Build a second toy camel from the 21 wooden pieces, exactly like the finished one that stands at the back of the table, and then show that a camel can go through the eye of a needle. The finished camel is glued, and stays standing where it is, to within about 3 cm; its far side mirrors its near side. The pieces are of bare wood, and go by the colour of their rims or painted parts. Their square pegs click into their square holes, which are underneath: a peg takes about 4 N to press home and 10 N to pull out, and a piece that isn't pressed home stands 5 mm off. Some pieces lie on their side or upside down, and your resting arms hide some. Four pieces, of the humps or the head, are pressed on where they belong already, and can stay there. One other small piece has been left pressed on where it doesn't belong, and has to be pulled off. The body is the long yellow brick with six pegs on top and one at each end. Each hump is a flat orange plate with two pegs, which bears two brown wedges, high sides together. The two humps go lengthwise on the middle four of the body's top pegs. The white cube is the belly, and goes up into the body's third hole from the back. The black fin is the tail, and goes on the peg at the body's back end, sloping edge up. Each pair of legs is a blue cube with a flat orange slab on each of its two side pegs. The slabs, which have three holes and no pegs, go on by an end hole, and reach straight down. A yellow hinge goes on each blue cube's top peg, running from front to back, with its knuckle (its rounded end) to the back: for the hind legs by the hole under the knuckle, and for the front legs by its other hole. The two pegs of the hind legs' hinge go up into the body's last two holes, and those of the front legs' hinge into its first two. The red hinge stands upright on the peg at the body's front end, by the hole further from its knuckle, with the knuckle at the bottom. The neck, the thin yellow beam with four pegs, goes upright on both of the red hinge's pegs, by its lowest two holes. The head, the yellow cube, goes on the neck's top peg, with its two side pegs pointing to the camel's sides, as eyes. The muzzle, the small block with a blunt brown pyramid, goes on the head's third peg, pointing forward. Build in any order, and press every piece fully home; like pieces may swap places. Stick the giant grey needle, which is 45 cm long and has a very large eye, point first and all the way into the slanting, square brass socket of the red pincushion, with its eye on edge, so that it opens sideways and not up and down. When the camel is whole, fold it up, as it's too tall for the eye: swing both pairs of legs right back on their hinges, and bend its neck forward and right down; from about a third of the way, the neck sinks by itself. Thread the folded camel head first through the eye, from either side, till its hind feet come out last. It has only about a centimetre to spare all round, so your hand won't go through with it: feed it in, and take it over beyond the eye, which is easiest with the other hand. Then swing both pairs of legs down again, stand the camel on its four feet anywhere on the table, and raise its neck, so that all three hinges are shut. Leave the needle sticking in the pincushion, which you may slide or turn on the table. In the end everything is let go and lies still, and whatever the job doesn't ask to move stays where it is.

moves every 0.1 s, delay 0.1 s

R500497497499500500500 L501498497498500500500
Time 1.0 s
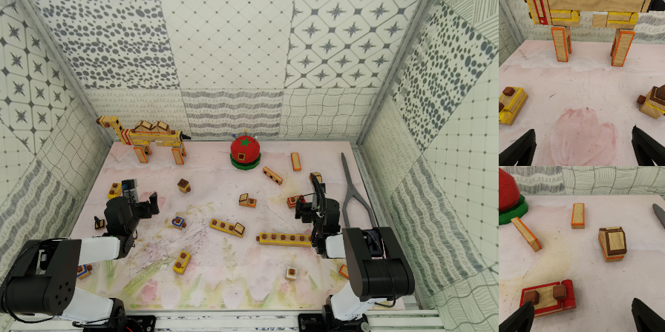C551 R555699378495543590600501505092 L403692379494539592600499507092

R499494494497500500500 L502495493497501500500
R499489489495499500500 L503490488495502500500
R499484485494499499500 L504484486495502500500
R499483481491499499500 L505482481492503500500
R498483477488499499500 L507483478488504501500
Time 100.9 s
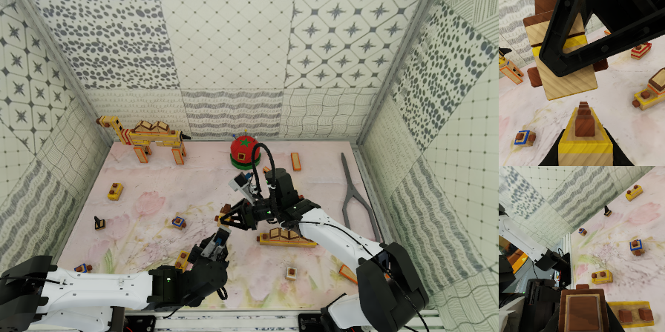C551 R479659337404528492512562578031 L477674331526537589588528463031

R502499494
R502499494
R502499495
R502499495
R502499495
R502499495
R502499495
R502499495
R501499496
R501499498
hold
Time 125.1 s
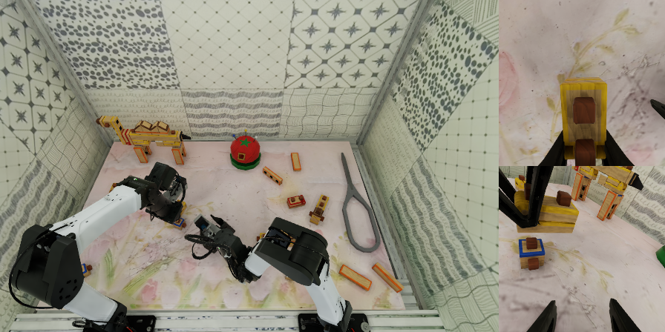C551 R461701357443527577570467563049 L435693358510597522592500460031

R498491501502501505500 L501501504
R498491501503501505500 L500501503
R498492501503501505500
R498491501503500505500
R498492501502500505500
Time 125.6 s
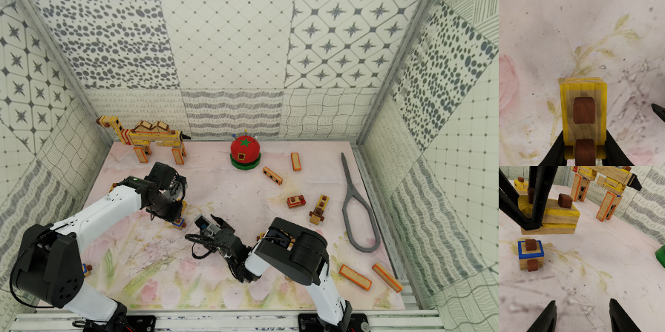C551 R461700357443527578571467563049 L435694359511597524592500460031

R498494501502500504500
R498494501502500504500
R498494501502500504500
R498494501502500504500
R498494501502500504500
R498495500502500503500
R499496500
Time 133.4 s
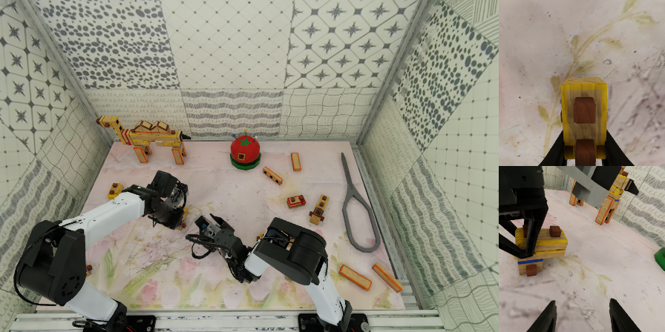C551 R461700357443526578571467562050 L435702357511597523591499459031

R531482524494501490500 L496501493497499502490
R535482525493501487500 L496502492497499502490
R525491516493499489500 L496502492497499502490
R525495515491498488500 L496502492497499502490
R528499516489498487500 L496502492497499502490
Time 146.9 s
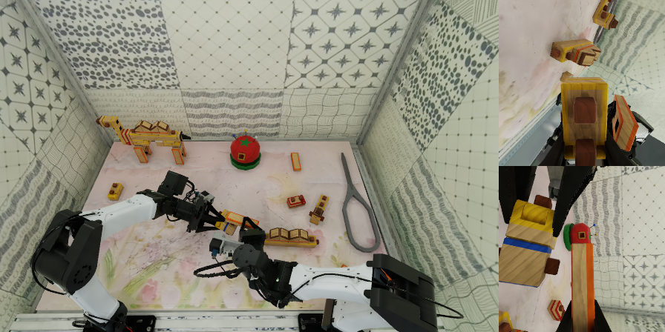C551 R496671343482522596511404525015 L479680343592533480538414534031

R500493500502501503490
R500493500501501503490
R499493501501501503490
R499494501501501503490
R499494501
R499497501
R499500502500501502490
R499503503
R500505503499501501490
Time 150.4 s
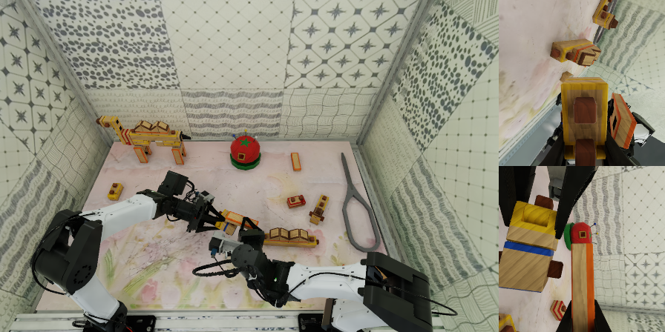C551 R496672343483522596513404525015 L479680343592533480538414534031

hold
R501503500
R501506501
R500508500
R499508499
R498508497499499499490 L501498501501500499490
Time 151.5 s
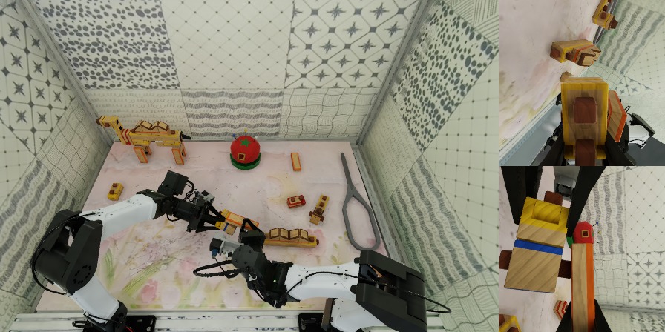C551 R496675344484522596514404525015 L479680343592533480538414534031

R516525498496502485490 L501484499503502494490
R519527498496503483490 L502483498502503493490
R518528497494503488490 L502483497502503493490
R518530497492504492490 L502483497503503493490
R517532496489504496490 L502482497503503492490
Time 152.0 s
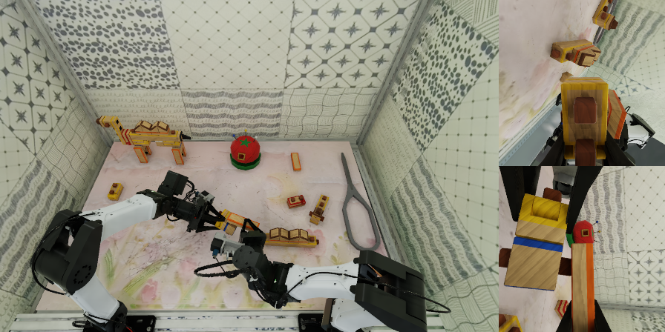C551 R497676343484522596518405525015 L479680343592533480538414534031

R516535495488504497490 L503480497503504492490
R513533494487503498490 L503481497503503492490
R509530494488502500490 L503482497503504492490
R506527493488500499490 L503482498504503493490
R502525492489498499490 L504483499505503493490
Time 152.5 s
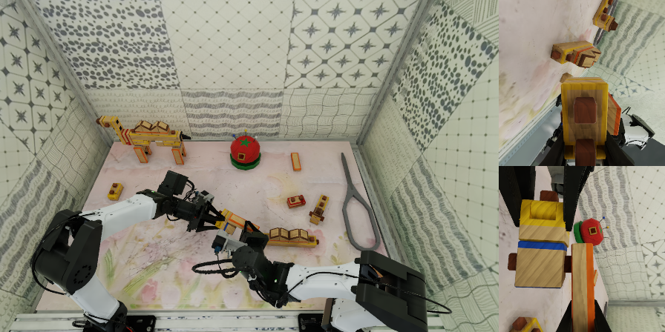C551 R497679343482527595535412532015 L479680344592534481538414535031

R498526490490495495490 L505480500506503492490
R494526488490492493490 L505478502508503491490
R494530487490491489490 L506474503509504490490
R495533486490490486490 L506471504510504489490
R497534486490490484490 L506469504511505488490
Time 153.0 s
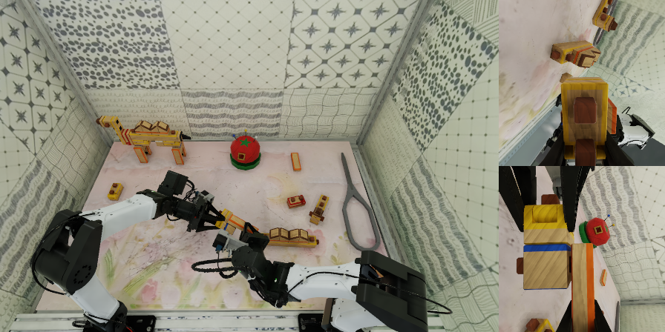C551 R496680342481529594540415535015 L479680344592534481538414534031

R497536485490489483490 L506467504512505487490
R497539484489488482490 L507465504512505486490
R496542482488487481490 L507463504513506486490
R496544481488487480490 L508461504514506485490
R496545481487486480490 L508460504514506485490
R496544481488486480490 L508460504514506485490
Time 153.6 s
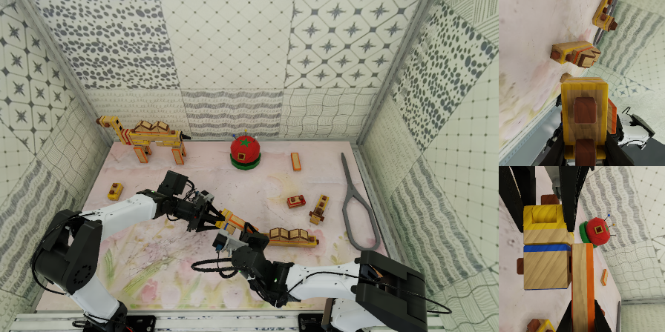C551 R496680343481529594541416535015 L479680344592534481538414534031

R497544481488486479490 L508460504514506485490
R497544481488486479490 L508460504514506485490
R497544481488486479490 L508461504514506485490
R497544481488486479490 L508461504514506485490
R497545481487486479490 L507462504513506485490
R496545481487486479490 L507462504513506486490
R496545480487486479490 L507462504513506486490
R496547479487485478490 L507461504513506485490
R495550478486484477490 L507461505513506485490
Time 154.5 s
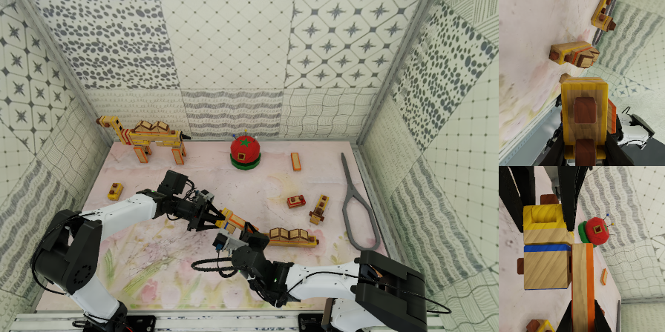C551 R496680343482529594542416534015 L479679344592533481538414534031

R494553477485482475490 L507460505513505485490
R494555475485482474490 L507459506514505484490
R494554475485482474490 L507459506514505484490
R494554475485481474490 L507459505514506484490
R495554475484482475490 L507460505514506484490
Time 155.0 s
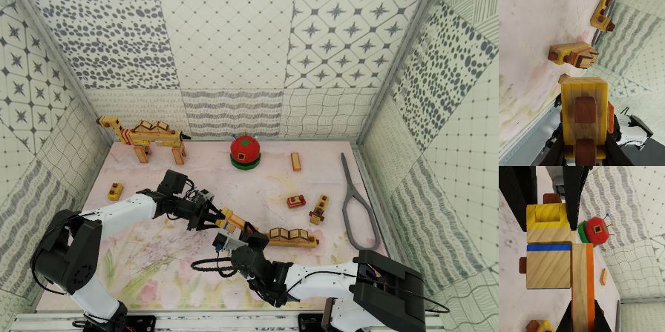C551 R496680343482528594541415533015 L479679345593533482538414535031

R495554475484482475490 L507460505515506484490
R495554475484482475490 L507460504515506484490
R494554475484482475490 L507460504515506484490
R494554475484482475490 L507460504515506484490
R494554475484482475490 L507460505515506484490
R499540480488486481490 L502474501510504490490
R503526485492491486490 L498488498505503495490
R506519487494494488490 L496496495502502499490
R509513489496497491490 L494503492499501502490
R509515490497498490520 L494504494
R509517491496498490520 L494504496
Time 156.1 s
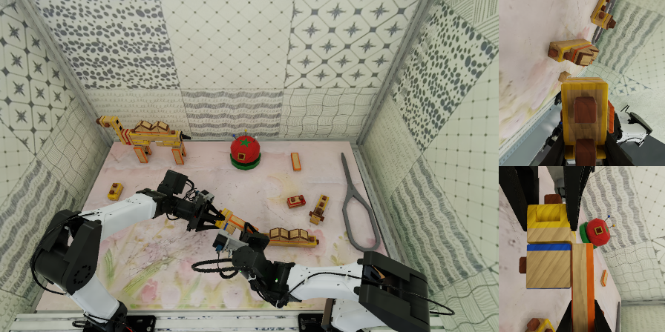C551 R496680342480530593540416535017 L479679343592533480538414534031

R506513490496499491516 L495504497
R499502489497500495500 L494508497498499503490
R494496483497500497500 L494507497498498503490
R490490480498500498500 L495507498498498503490
R487483476498500500500 L495507499499498503490
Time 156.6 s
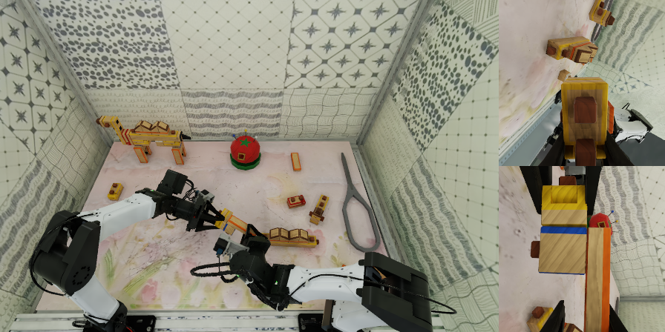C551 R497681339484532593537414536034 L478678343592532479537413533031

R486480474498500501500 L495509499498498503490
R490474478497501502500 L495509499498498503490
R496470483496503502500 L495509499498498503490
R509466498494507501505 L495510499498498504490
R520462511492510500505 L494511499497497505490
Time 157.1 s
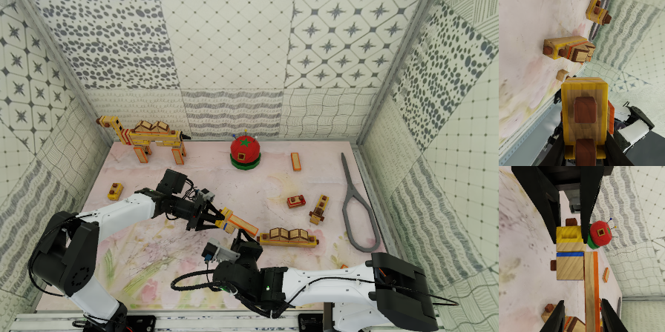C551 R490671332482535592542418539036 L479676343593531479536412531031

R524469514493509498500 L494513498496497505490
R528475519491508498500 L494514498496497505490
R527481521489507498500 L494515498495497505490
R527479526488507499500 L494516497495497506490
R518482517491504500500 L493516497495497506490
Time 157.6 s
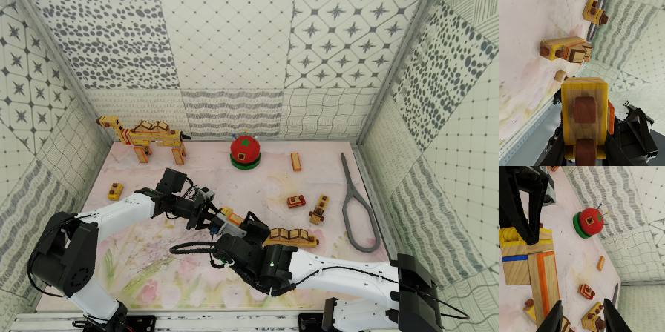C551 R499660342494544590551424541038 L479676343593530480535411529031

R518486517491503501508 L493516497494497506490
R520490520490504501508 L493516497494497506490
R524486528489506503500 L493516497494497506490
R515487519492503502500 L494516497494497506490
R513494518490502502500 L493516497494497506490
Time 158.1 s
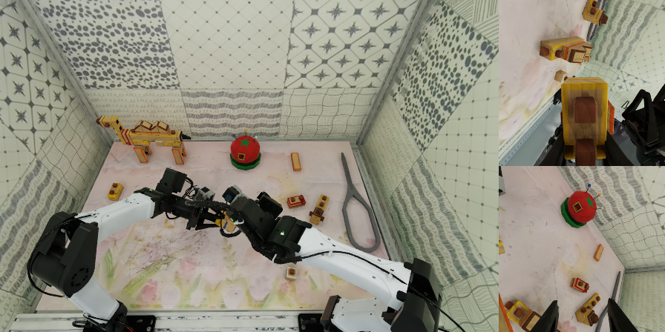C551 R508654354501552585561432541046 L479676344593530480535411529031

R515500521489503501500 L494516496495498506490
R521498530488505503500 L494516496495498506490
R523499532488506505507 L494515496495498506490
R520502530488506506507 L495515497495498505490
R517504528488505506500 L495515497495498505490
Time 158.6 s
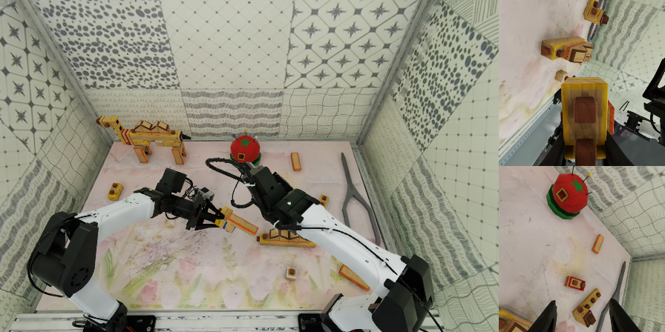C551 R517655366507563578570442541052 L478676343593531480536412530031

R516508528488505507500 L495515497496498505490
R517509528488506509500 L495515497496498505490
R517509527489507509500 L495515497496498505490
R516512527490507510507 L495515497496498505490
R516514527491507511507 L495515497496498505490
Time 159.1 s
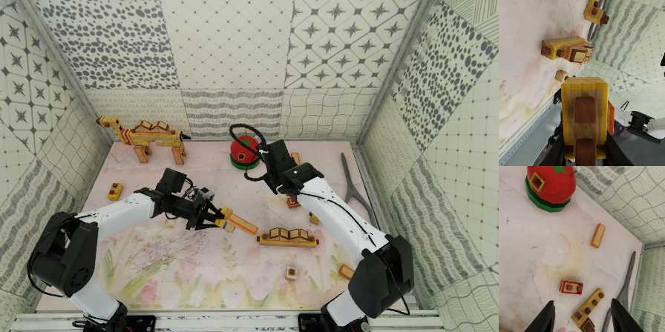C551 R526660380509573568581455537056 L478676343593531480536412530031

R516516526491508511500 L495514497496498505490
R515517527492508512500 L496514497496498505490
R513518527492508512500 L497511497497499504490
R514520527493508512500 L498509498498499503490
R507512518495505509500 L498508498498499502490
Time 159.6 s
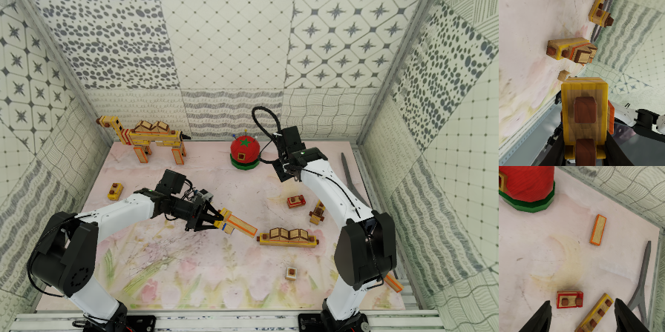C551 R535669393508580559591470529059 L478677343593532480537413532031

R507514517496505509500 L498508498498499502490
R506515520497506509500 L498507499498499502490
R511520527496508510500 L499506500
R508516521497506508500 L499505500
R508517520498505508500 L499505500
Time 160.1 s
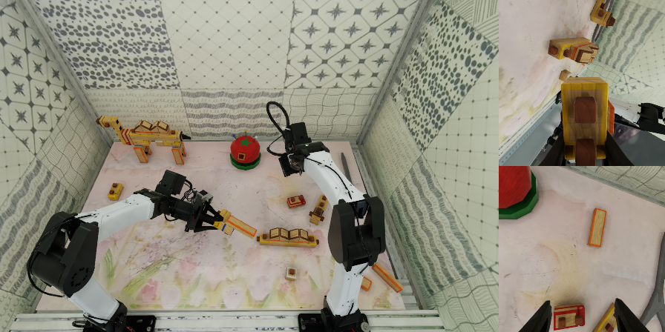C551 R541678401506584553596480520059 L477678343592533480538413533031

R507518520498505509500 L499505500
R509521526498506510500 L499505500
R512527529498508510500 L499505500
R511530528497508510500 L499505500
R506522523498506508500 L499505499
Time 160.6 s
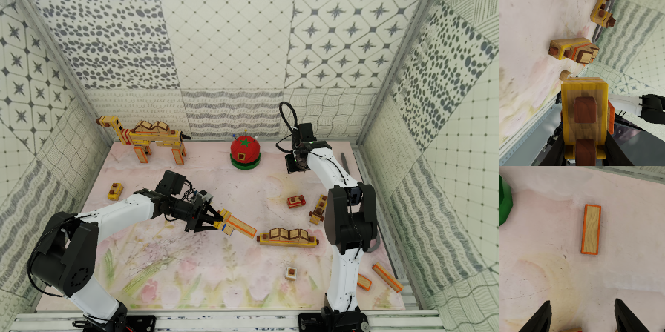C551 R547690410503587549599491510059 L477678343592533480538414533031

R504518521499505508500 L499504499
R503515517500503507500 L500503499
R503514516500503506500
R501509512500502504500
R499509510
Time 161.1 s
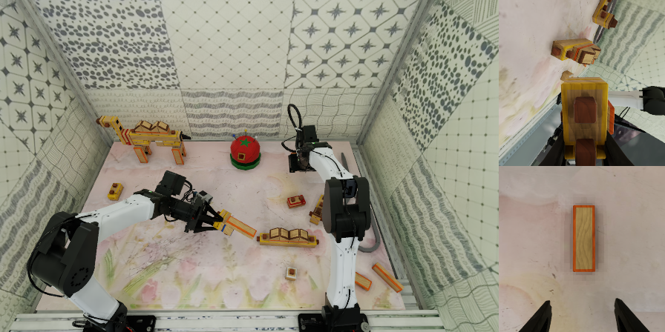C551 R550699416500588548600498503059 L477679343592534481539414534031

R497507508
R497508508
R498509507
R498507506
R498507505
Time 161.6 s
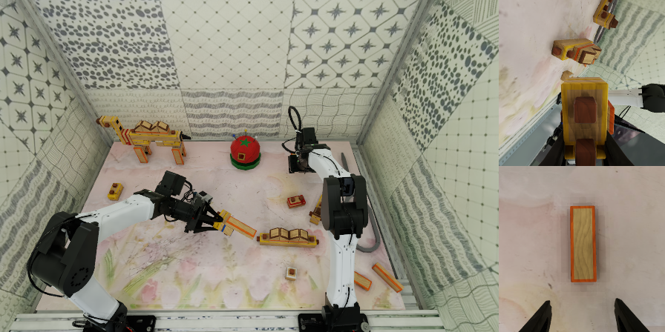C551 R550702417499588548600499503059 L477679343592534480539414534031

R498507505
R499509505
R499508504
R499505503
R499502502
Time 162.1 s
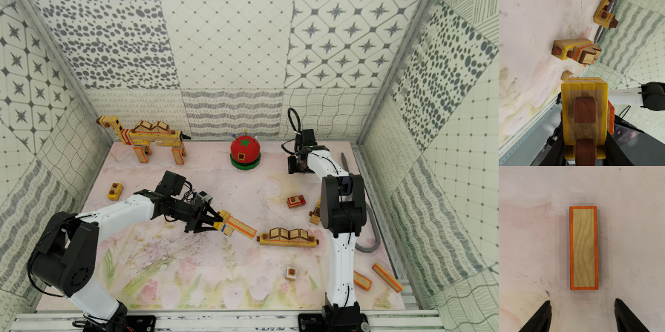C551 R550705419499588548600499503059 L477679343592534480539414534031

R499500502
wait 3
R500505505500500500500
R500508508
R501510508501500500500
R501509508
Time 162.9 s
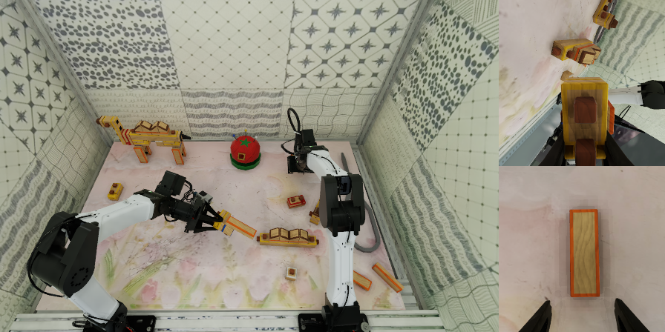C551 R549707420499587549600500503059 L477679343592534481539414534031

R501506508
R501506509
R500504508
R500504507
R500504507
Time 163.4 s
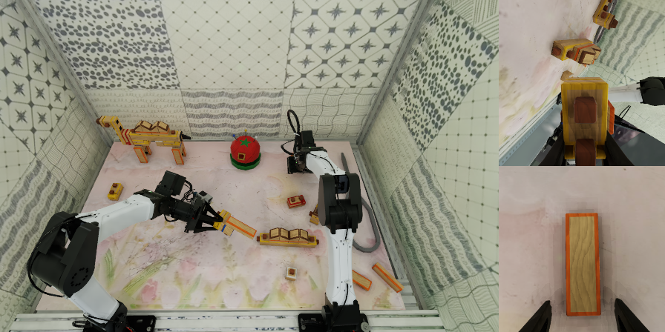C551 R550709423499587549600500502059 L477679343592534481539414534031

R500503506
R500502504
hold
hold
hold
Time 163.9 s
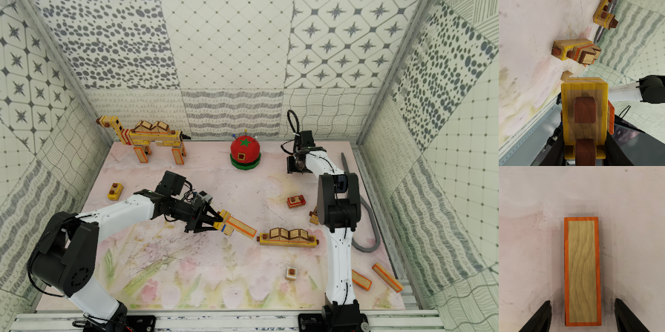C551 R550710424499587550600500502059 L477679343592534481539414534031

hold
hold
R500502499
hold
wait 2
R500499500501500500460 L500500500502501501490
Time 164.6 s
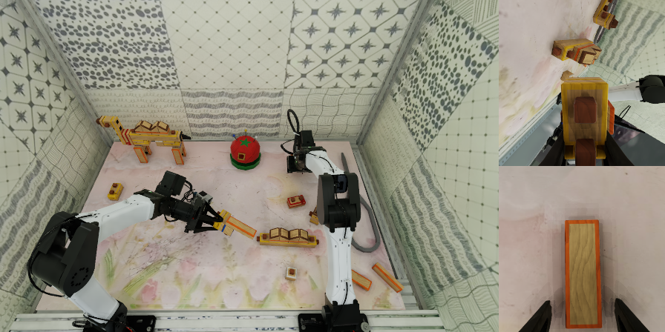C551 R550710425499587550600500502059 L477679343592534481539414534031

R500499500501500500460 L499500499504501502490
R500500500501500500460 L499499499508502504490
R500501499500500500471 L499498499511503505490
R500501498500500500471 L499495498516505507490
R500501498500500500471 L500491498519506507490
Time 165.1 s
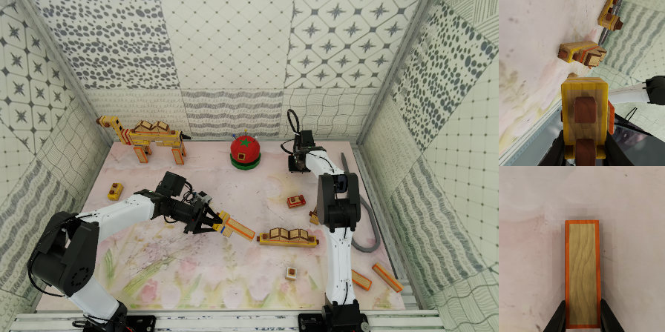C551 R550710425499586550600500502030 L476682342590540481544415528031

R500501498 L500488497523508508490
R500501498 L499487496525509509490
R500501498 L498485496527510509490
R500501498 L498485497528511510490
R500501498 L497486497527512510490
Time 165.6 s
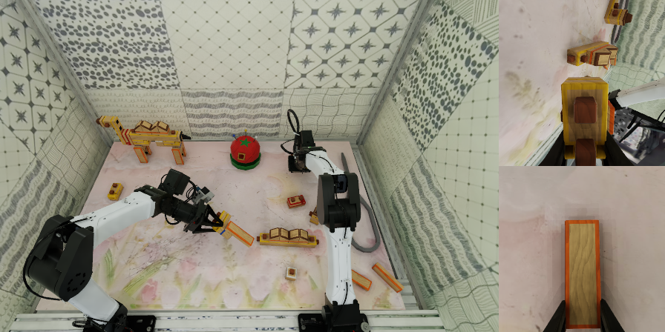C551 R550710425499586551600500502030 L476681341583554484555416502031

R500501498 L497487497527512510490
R500501497 L496487497527512510490
R500501497 L495486496527513511490
R500501497 L496485497527513511490
R500501497 L496484499527514510490
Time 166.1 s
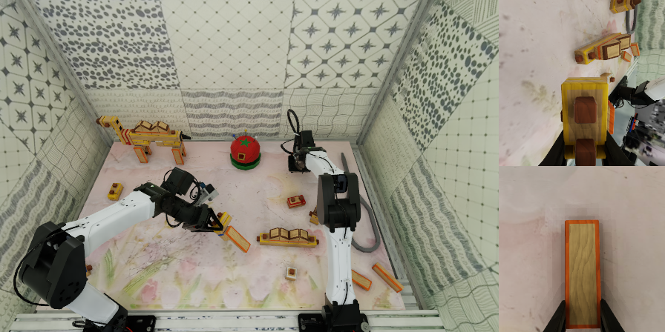C551 R550710425499586551600500502030 L476681339572568488563428470031

R500501497 L496485499527514510490
R500501497 L495486499526514511490
R500501497 L495485499526514511490
R500501496 L495484500526515511490
R500493497 L495483501526515510490
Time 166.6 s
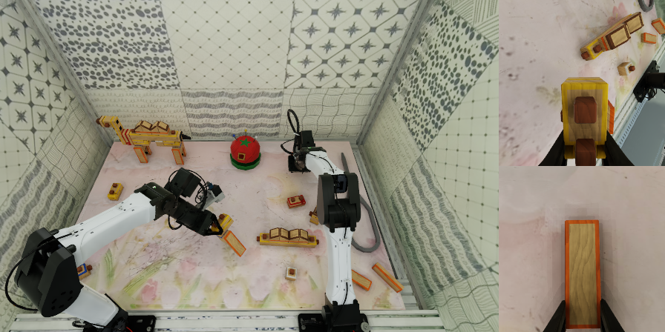C551 R550710425499586551600500502030 L475681337561579495563448442031

R500485497 L495483501526515510490
R497475492499501501490 L495482501526515511490
R494464487500501502490 L495482501525516511490
R488457478503502505490 L495481503524515510490
R481453471507503507490 L495482503523514509490
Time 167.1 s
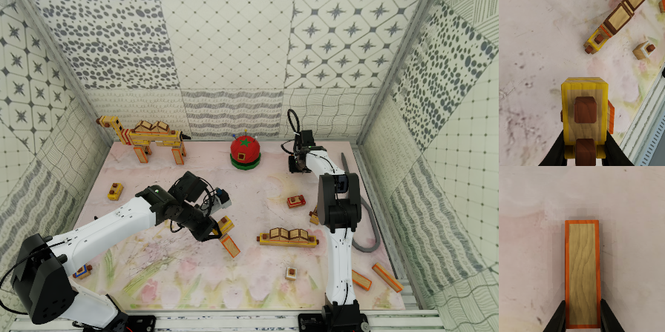C551 R550708421499587549600501501030 L475680336549587504554473420031

R479456474508503508490 L495482503520511508490
R475457479511503510490 L496482503518510507490
R471460481512503511490 L496482503517510507490
R470462475511503512490 L496481503517510507490
R476465486511503510490 L497480504515508504490
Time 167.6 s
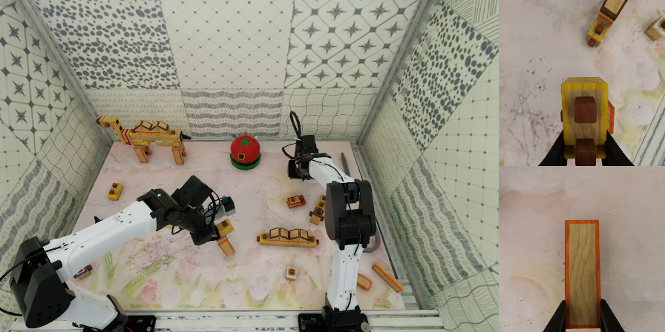C551 R544699406493585552599510497030 L474680335541591512543492410031

R476463487512503511490 L497479504515508504490
R476464484512503512490 L497479504515508504490
R473465474510503513490 L498480502516509506490
R476466483509502511490 L498480502513507504490
R475464485510502512490 L498480503514507504490
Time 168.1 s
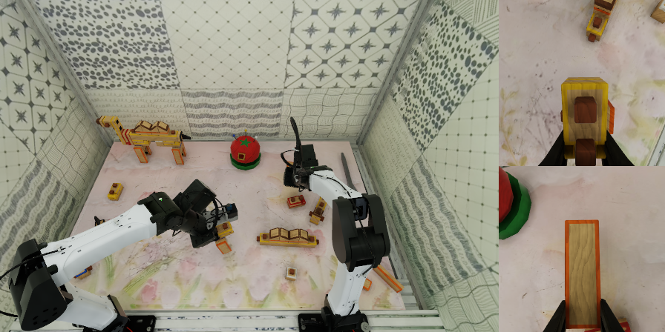C551 R537692395485581557597522494030 L473679335535592518533506406031

R475467482510503513490 L497479504515508505490
R473469471508503514490 L497479503516509506490
R476470480508502512490 L498480503513507504490
R477467482508502513490 L497480504514507504490
R477468480508502514490 L497480504514508505490
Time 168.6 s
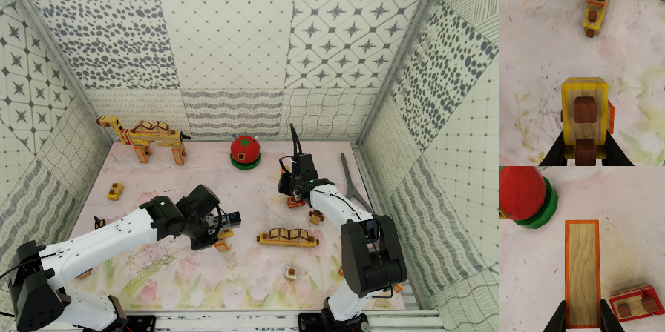C551 R530686385477575562593535493030 L473679335530592525522518404031

R473470471507502515490 L497479503516509506490
R477472479507501513490 L497480503513507504490
R477470480506502514490 L497481503513507505490
R477471478505502515490 L496481503514507506490
R473471469504501516490 L496481502515509507490
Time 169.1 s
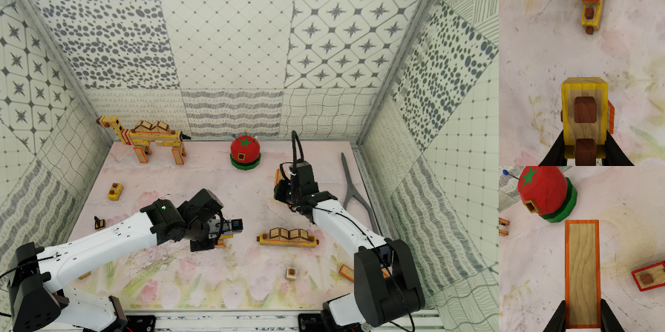C551 R523681374468569565587548491030 L473678334526591531509530405031

R478473477505501513490 L496482503513507505490
R479472478504501514490 L495482503513506505490
R478474476503502515490 L495483503513507506490
R475474468502501517490 L495484501514508508490
R480475476503501514490 L494485502512506506490
